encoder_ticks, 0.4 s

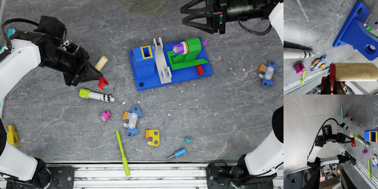R joints 5 106 103 -62 -72 31, 376 -111 313, 4 96 -27, -12 -27 -96, 34. L joints -10 99 67 -52 44 -44, 302 132 111, -5 -70 -71, 54 -61 57, 6. Camera 3 6 815, 32 -1 -95, -1 -100 1
2110,3249,3215,1338,1225,2406,34,1930,3177,2805,1460,2548,1542,6

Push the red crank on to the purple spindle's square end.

2110,3249,3215,1338,1225,2406,34,2014,3256,2778,1329,2563,1511,0
